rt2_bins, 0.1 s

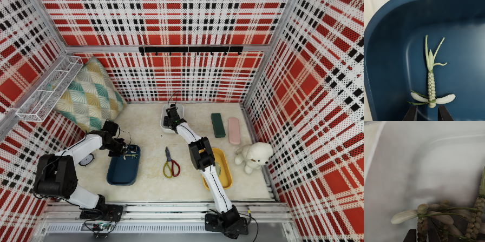R 586 52 27, 62 39 -68, 22 -92 -33, 10. L 307 273 58, 17 -18 -97, -98 0 -17, 18. Camera -72 -103 892, 61 5 -79, 8 -100 0

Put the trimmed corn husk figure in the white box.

0 128 128 128 128 128 128 229 128 128 128 128 128 128 202
